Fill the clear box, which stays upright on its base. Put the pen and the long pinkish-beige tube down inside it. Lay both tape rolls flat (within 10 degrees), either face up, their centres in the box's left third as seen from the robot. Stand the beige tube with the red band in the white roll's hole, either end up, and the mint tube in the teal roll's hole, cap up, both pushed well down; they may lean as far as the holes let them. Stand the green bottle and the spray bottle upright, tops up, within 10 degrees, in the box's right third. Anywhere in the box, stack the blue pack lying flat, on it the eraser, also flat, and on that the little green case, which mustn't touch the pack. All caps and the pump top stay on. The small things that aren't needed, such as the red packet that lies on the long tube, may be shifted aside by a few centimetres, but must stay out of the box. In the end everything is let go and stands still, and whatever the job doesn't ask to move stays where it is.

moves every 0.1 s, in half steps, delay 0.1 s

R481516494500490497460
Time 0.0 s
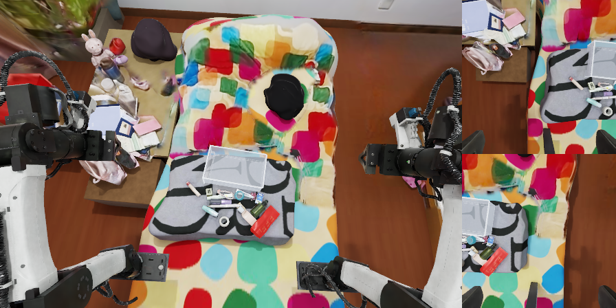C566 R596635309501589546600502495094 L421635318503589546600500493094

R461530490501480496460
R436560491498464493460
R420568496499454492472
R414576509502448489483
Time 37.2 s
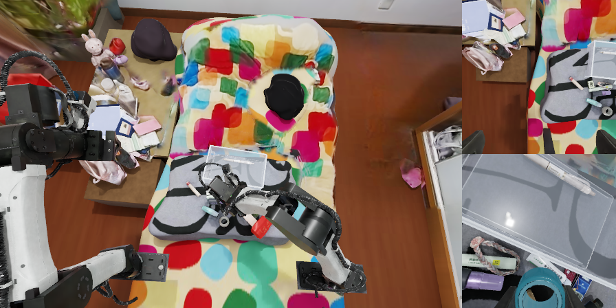C566 R511725316507588547591475533038 L421635318503589546600500493094

R474454511447416488500
R452476524455410500500
R442504526459406504490
R450536517462404506490
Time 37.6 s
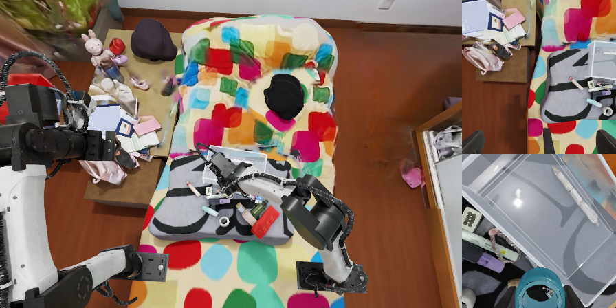C566 R504718325494595532572482567038 L421635318503589546600500493094

R453546511465402509504
R451538516470402516500
R442528523476404524490
R439528526485406529490
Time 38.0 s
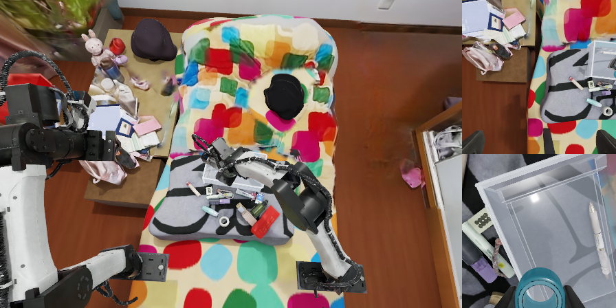C566 R498725333481597515539493592038 L421635318503589546600500493094

R442532523488410532504
R449544521492420530500
R453550523495432530490
R468554509493454520490
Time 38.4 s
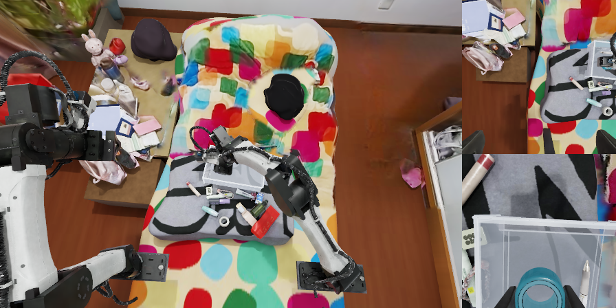C566 R491733342466594506505496600038 L421635318503589546600500493094

R479556500491474513504
R487534488489484509500
R489512485489488509490
R488494487492490509490
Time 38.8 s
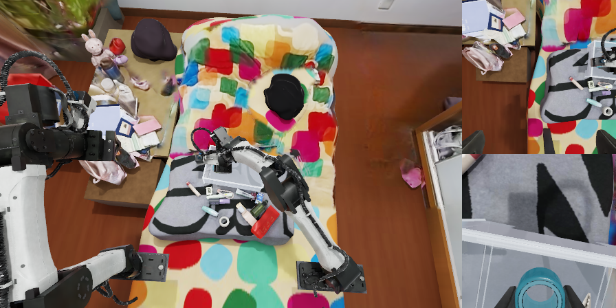C566 R490742343464593502498497600038 L421635318503589546600500493094

R488488489494492510504
R489490488492492509500
R489492488492492509500
R491492489493494507490
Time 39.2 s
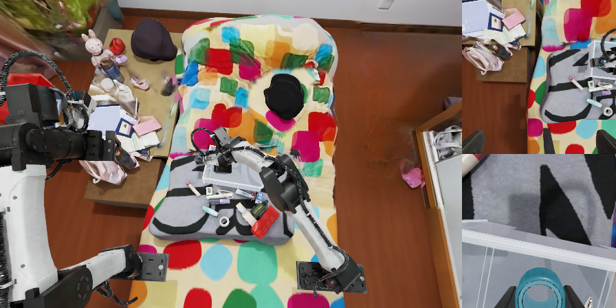C566 R489741343462593500496498600038 L421635318503589546600500493094

R495496490495496506490
R499500492495498503504
R502502494
R503502497497500500490
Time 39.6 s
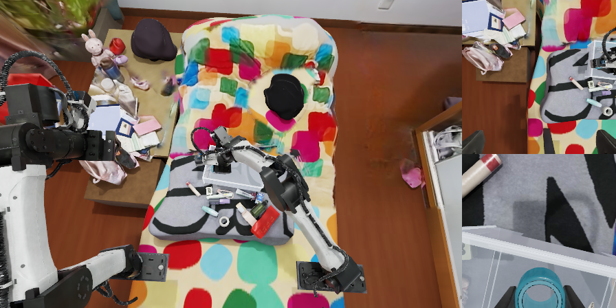C566 R488740342460592498494500600038 L421635318503589546600500493094

hold
R500502500501500499504
hold
hold
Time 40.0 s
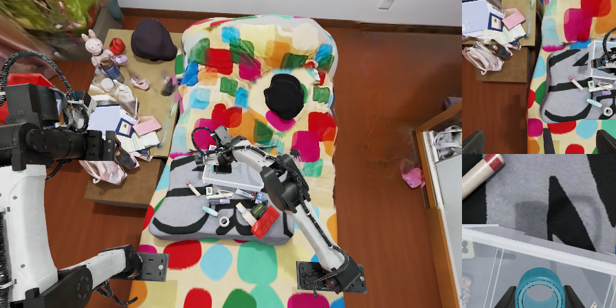C566 R488740341460591497494501600038 L421635318503589546600500493094

R501514501501500501490
R503524503
R504534501501500501504
R504542498
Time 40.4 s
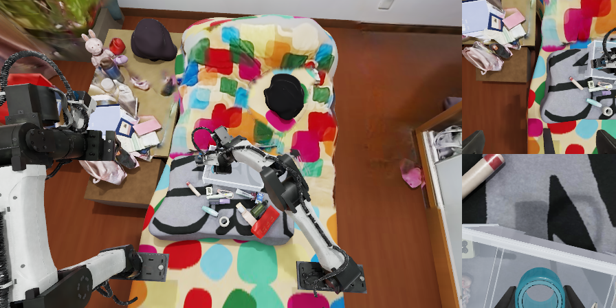C566 R488741341460592496494501600038 L421635318503589546600500493094

R503538500501502501490
R501532501
R501526501501502501504
R503524500
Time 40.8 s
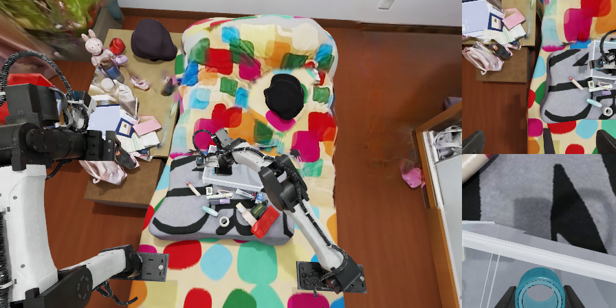C566 R489745341460592496494501600038 L421635318503589546600500493094

R503520500
R501516501501502501490
R501514501
R503514500501502501504
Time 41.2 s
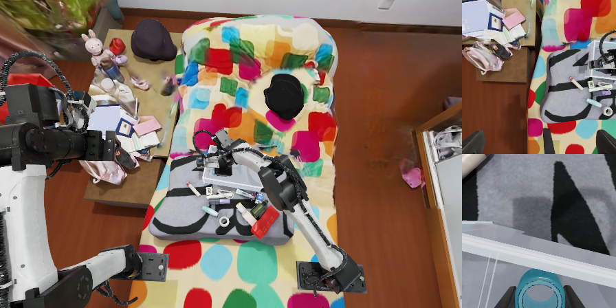C566 R489746341460592496494501600038 L421635318503589546600500493094

R503514500
R503512500500502500490
R501506501
R500502503500500500504
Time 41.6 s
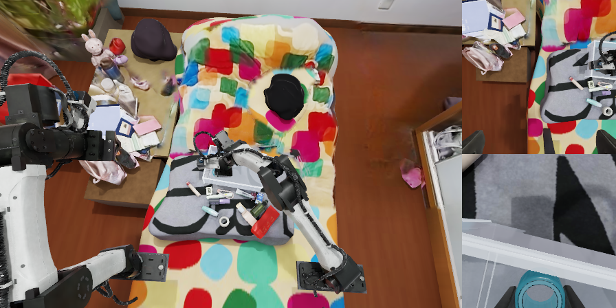C566 R489747341460592497494501600038 L421635318503589546600500493094

hold
hold
R499498501500500500490
hold
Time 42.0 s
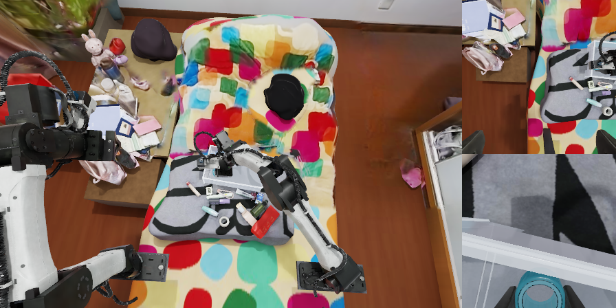C566 R489748341460592497494501600038 L421635318503589546600500493094

R499498501500500500514
R499498501500500500511
R499498501500500500507
R497496503
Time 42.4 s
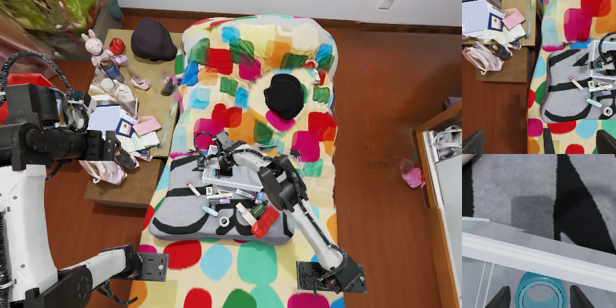C566 R489748341460592496494501600049 L421635318503589546600500493094

R497494503
R499494501
R496454504503500503500
R495412509504500504500
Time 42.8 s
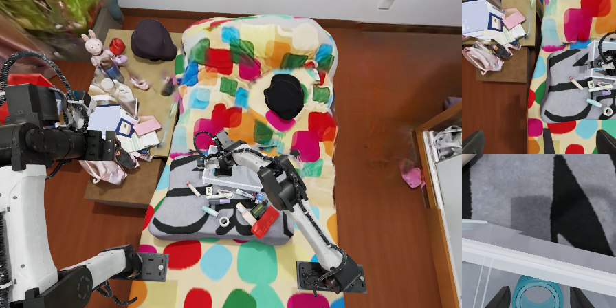C566 R489748341460591497494501600049 L421635318503589546600500493094

R496368507504504504500
R498326506503508503500
R496310486506514505500
R499322462509520505500
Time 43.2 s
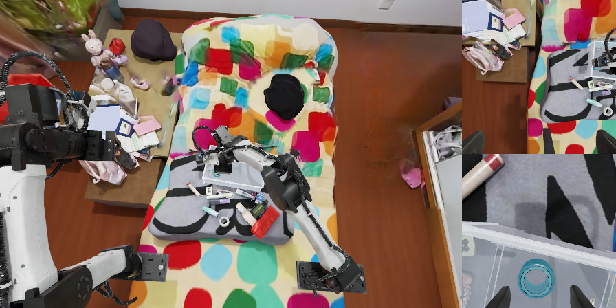C566 R488731343458591500496499600049 L421635318503589546600500493094

R505390416507522507500
R498452394510522509500
R491500369510518509500
R486516368512516511500
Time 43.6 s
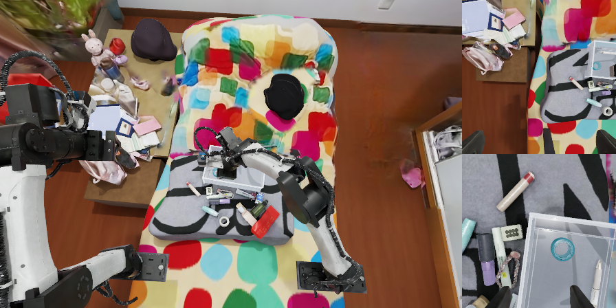C566 R494725320460592499506503600049 L421635318503589546600500493094

R485506375516514515500
R483494386519512517500
R482500403521506519500
R484514413518502519500
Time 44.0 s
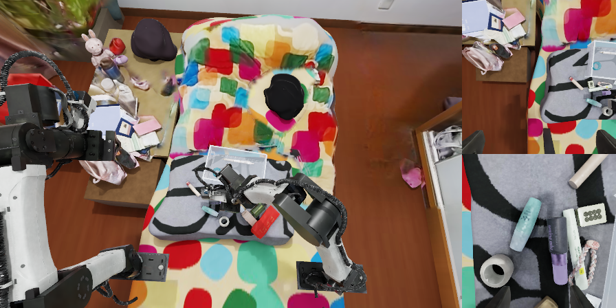C566 R497732297461592499507504600049 L421635318503589546600500493094

R494530441512500511500
R505540461507500504500
R495522490509502502500
R501516496507502501500
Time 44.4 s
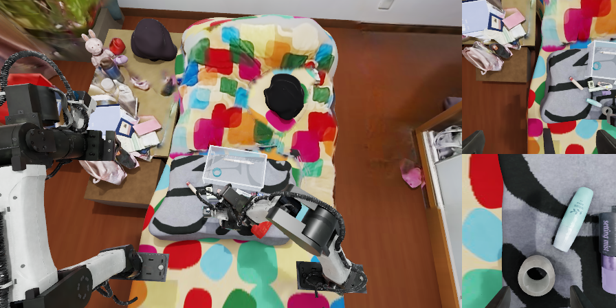C566 R498739289459591499506503600049 L421635318503589546600500493094

R502506494506502500500
R500500494507502501500
R504502493
R505502491
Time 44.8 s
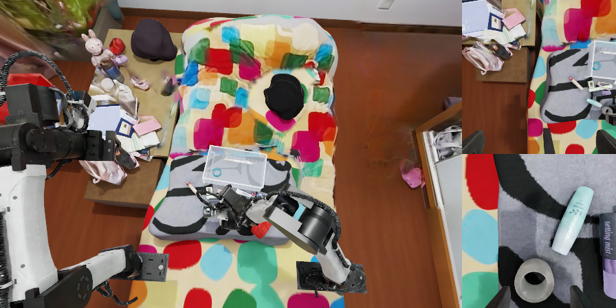C566 R498739289458591501506502600048 L421635318503589546600500493094

R502500494
R497494500
R496492504
R497494503
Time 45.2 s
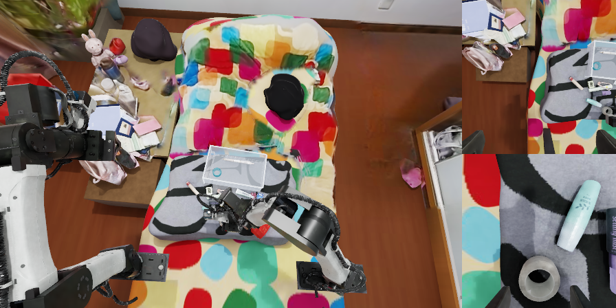C566 R498740288459591502507501600048 L421635318503589546600500493094

R497494500
R496492502
R496492502
R497494500
R497494500
R497494500
R497494500
R499494501
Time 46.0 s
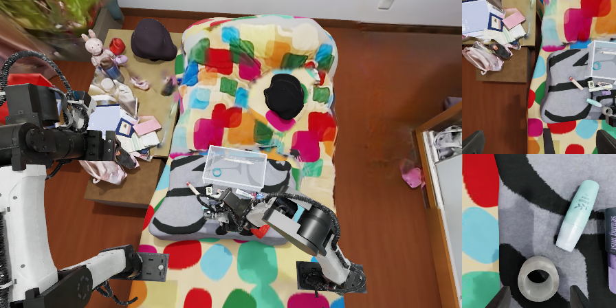C566 R498740288459591503507500600048 L421635318503589546600500493094

R499496501
hold
hold
hold
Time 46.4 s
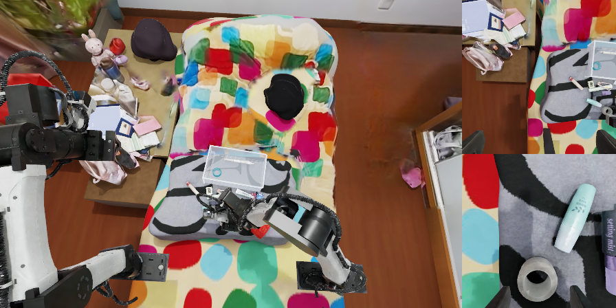C566 R498740288459591503507500600048 L421635318503589546600500493094

R497514497497498500511
R493526496496498502511
R493536496496498502507
R494544498
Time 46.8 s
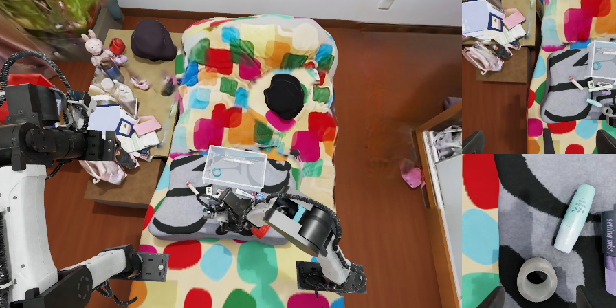C566 R497740288458591503507500600059 L421635318503589546600500493094

R497548495
R496542496
R491534498
R491530498497498500500
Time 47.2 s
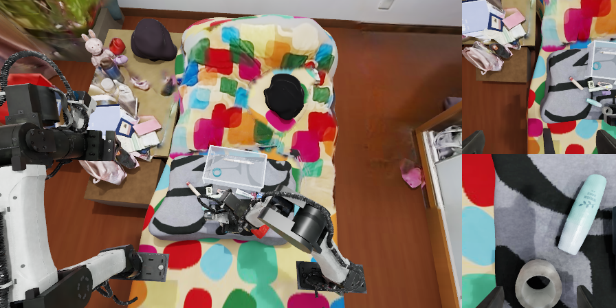C566 R498744288459591503507500600059 L421635318503589546600500493094

R494528498
R493524499
R494522498
R494522498
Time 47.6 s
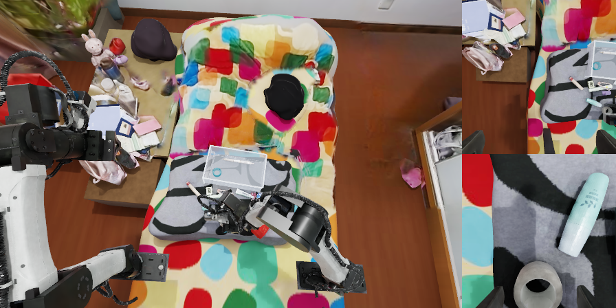C566 R498745288459591503507500600059 L421635318503589546600500493094

R494522498
R494522498
R496518496
R496510496
R497502497
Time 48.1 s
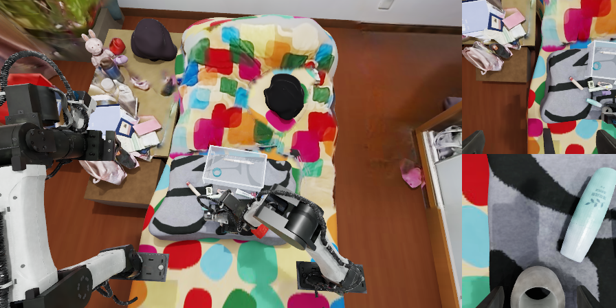C566 R498747288460591502507501600059 L421635318503589546600500493094

R496500499
hold
hold
hold
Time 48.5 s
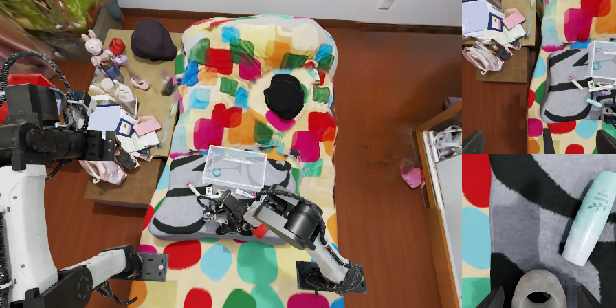C566 R497747288459591501506501600059 L421635318503589546600500493094

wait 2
R501500499500500500472
R501500499500500500472
R500500500500500500486
R501500501500500500493
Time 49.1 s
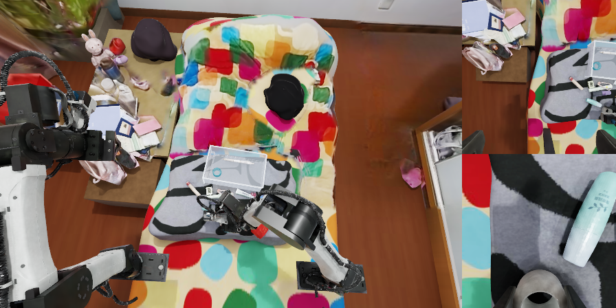C566 R497747287459591501506502600039 L421635318503589546600500493094

R501500501500500500493
R501500501500500500493
R498462506501504501490
R494422510503506503490
R500394527500526497504
R507374546495544493500
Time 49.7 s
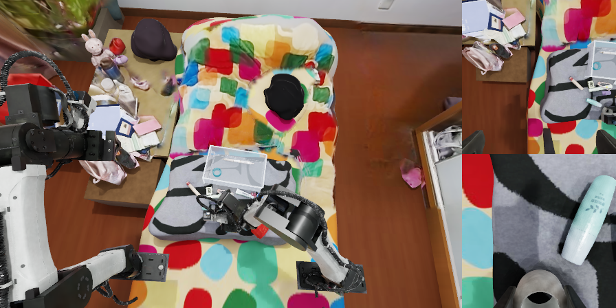C566 R496741288457590502508501600039 L421635318503589546600500493094

R521402570492562485490
R532436587487574478490
R543466602487582475504
R549478608487586475500
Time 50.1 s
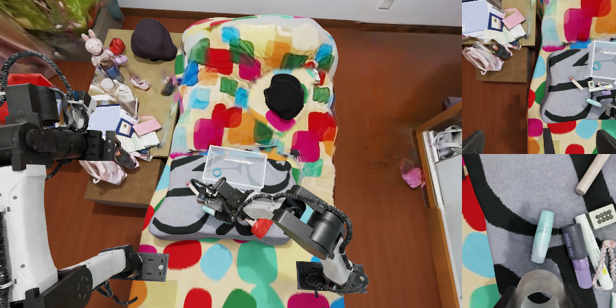C566 R493728300461591510534504594039 L421635318503589546600500493094

R546492605489586477490
R547506601489586477490
R547510601490586478504
R544504604495586479500
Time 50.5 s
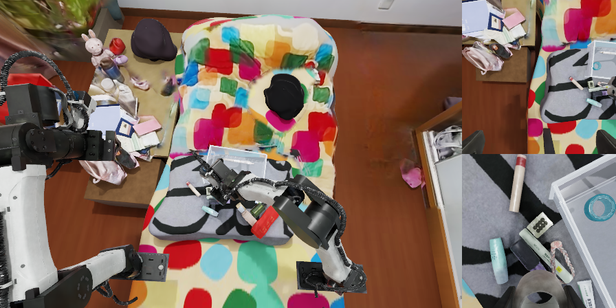C566 R492726317470593520567506574039 L421635318503589546600500493094

R542500609499586483490
R542500612500586484490
R539516615502584489504
R537530618505582491500
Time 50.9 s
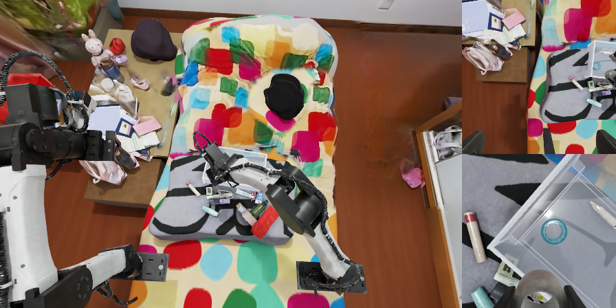C566 R490726338481593531591505540039 L421635318503589546600500493094

R537560597507572493490
R536580580508564494490
R539582543504546490504
R537574522501534490500
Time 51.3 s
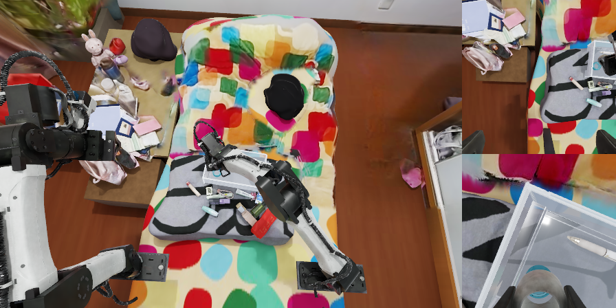C566 R490737347489593536598505518039 L421635318503589546600500493094

R534538516502522491490
R525506523507516493490
R520488526510514495504
R520488526510512495500
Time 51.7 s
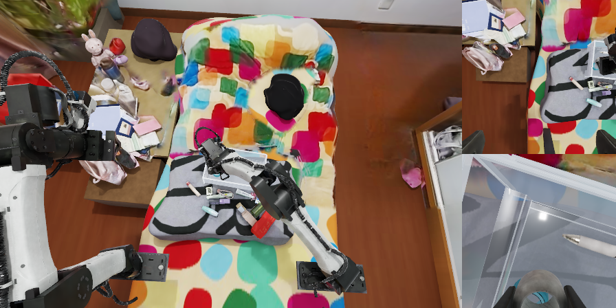C566 R491743347492593535599504513039 L421635318503589546600500493094

R523492523508510494490
R523492523508510494490
R520492520507508495504
R515494516504508496500
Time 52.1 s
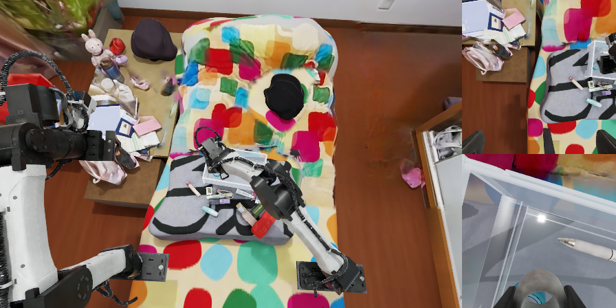C566 R493743348494593537599502511039 L421635318503589546600500493094

R509494511503504497490
R504496504
R505504494497500497504
R505506491
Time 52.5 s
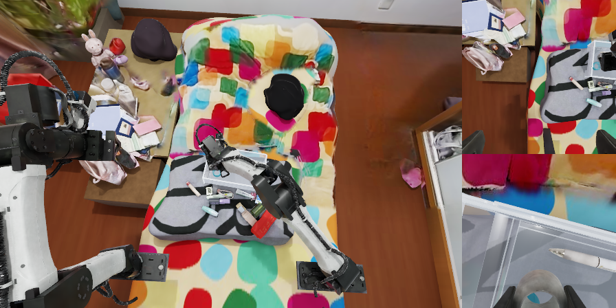C566 R493741350495592540600501508039 L421635318503589546600500493094

R505506491496500499490
R504506493
R504506493496498499504
R504506493
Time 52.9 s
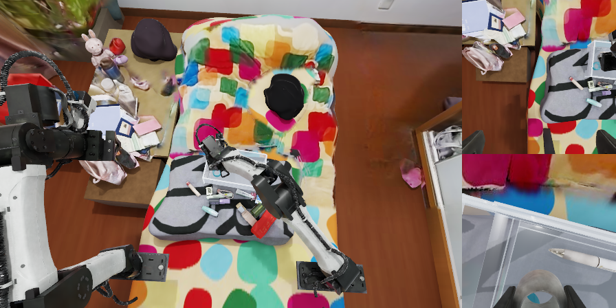C566 R493741350495592540600501508039 L421635318503589546600500493094

R502506494497498500490
R501504496
R500504494499498499504
R500504494
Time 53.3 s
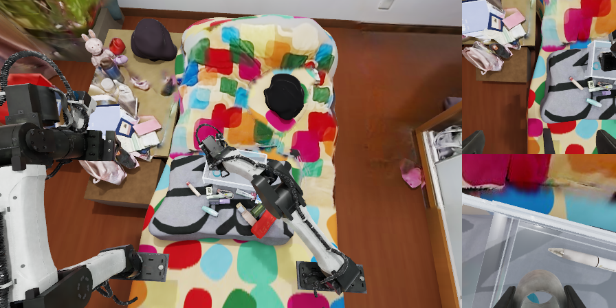C566 R494741350496592539600501508039 L421635318503589546600500493094

R500504494499498499490
R500504494
R500504494499500499504
R500504494
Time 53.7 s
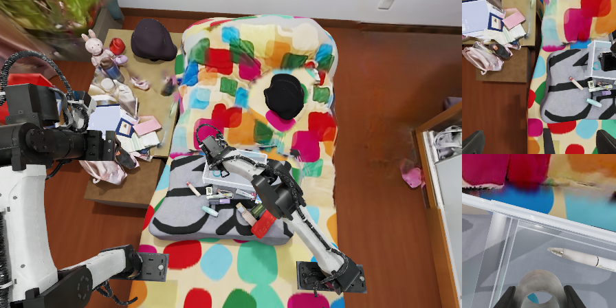C566 R494741350496592539600501508039 L421635318503589546600500493094

R500504497499500501490
R500504497
R500504497500498500504
hold
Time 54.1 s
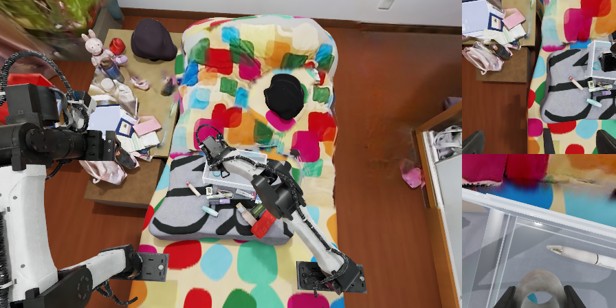C566 R495742349497593538600500508039 L421635318503589546600500493094

R496496502501500501490
R496496502
R501506514501500501504
R504516528
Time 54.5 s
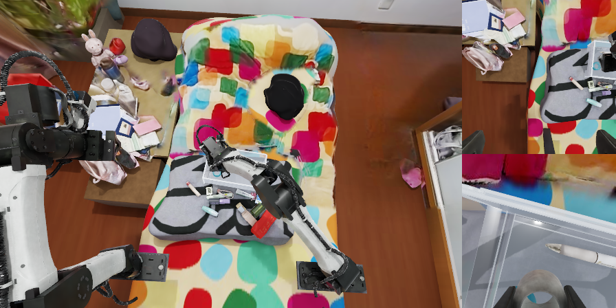C566 R495742349497593538600500508039 L421635318503589546600500493094

R504522525501500501490
R503520524
R502520513501500501504
R492514512
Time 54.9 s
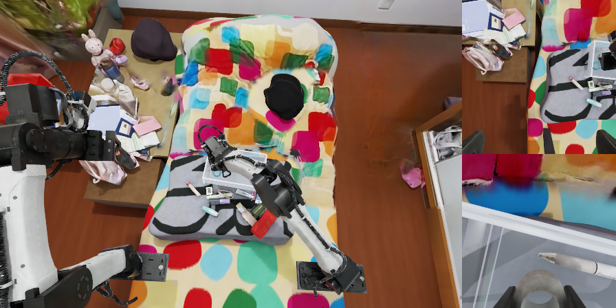C566 R497747350498593536600499507039 L421635318503589546600500493094

R490504515504498504490
R487498518506498505490
R487498518506498505504
R487498518506498505500
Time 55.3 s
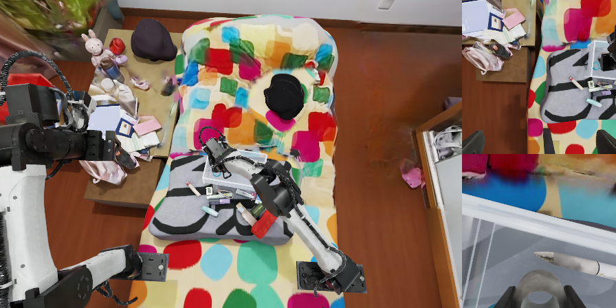C566 R497748350498593536600499507039 L421635318503589546600500493094

R487498518506498505490
R487496518506498505490
R490498515504498504504
R494498510
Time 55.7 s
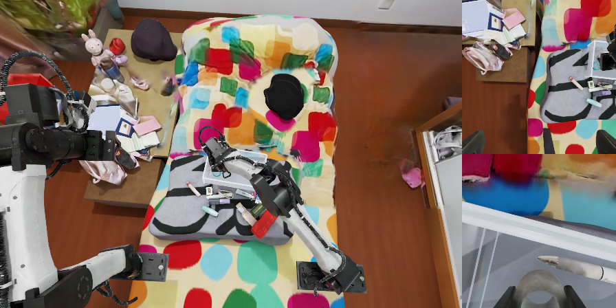C566 R496748351497593537600500508039 L421635318503589546600500493094

R496496507501500501490
R499498504
R500498503500502500504
hold
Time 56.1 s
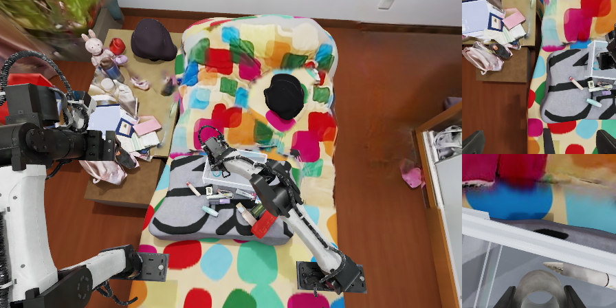C566 R495748352496592538600501509039 L421635318503589546600500493094

R503498500500500500490
hold
R501498499500500500504
hold
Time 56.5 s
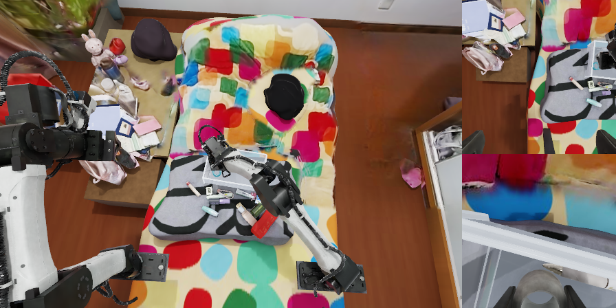C566 R495748352496592538600501508039 L421635318503589546600500493094

R501498499500500500490
R501498499500500500514
R501498499500500500511
R501498499500500500507
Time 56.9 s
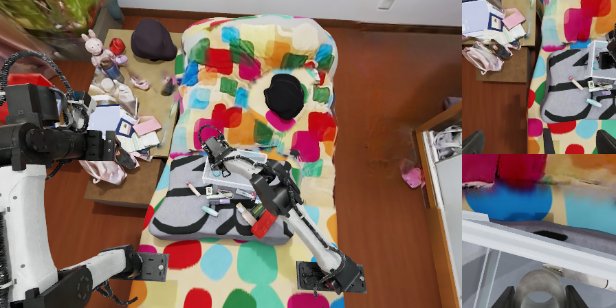C566 R495748352496592538600501508050 L421635318503589546600500493094

hold
hold
hold
R493454505503500503500
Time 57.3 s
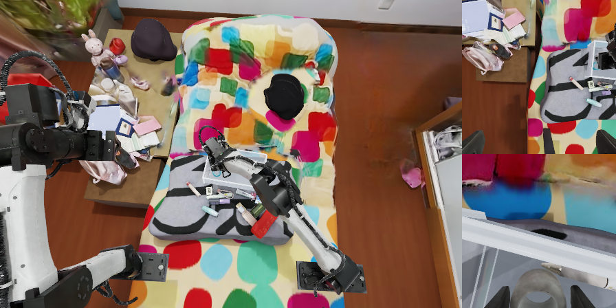C566 R495749352496593538600501508049 L421635318503589546600500493094

R489412509503500505500
R496372499499502507500
R498336490495504509500
R522340463482512514500
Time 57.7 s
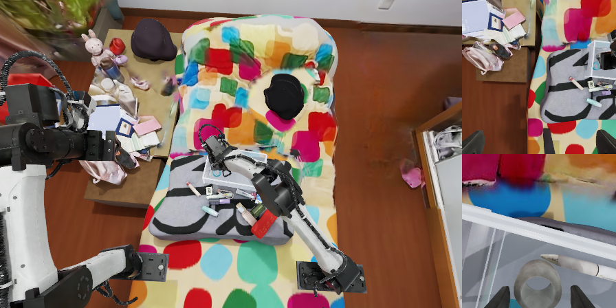C566 R495739351495593537600502509049 L421635318503589546600500493094

R546368436471518517500
R574422411459526519500
R585458399453530520500
R584476396449534521500
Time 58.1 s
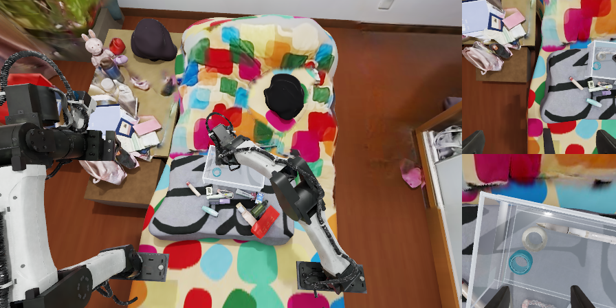C566 R504723343489596525599512499049 L421635318503589546600500493094

R577474395449538524500
R569462401452540527500
R565454405455544527500
R563452408455546527500
